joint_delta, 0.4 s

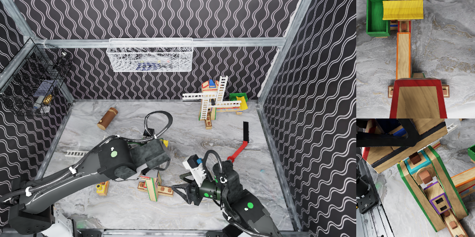R joints 33 34 35 -28 -34 9, 149 -102 236, 31 87 -38, 79 -46 -40, 57. L joints -60 98 108 -82 -24 -51, 206 4 270, 48 -9 -87, -18 -98 0, 31. Camera -101 -108 914, 62 1 -79, 1 -100 -1

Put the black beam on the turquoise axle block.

R500500500500500500501 L498493485510500500469
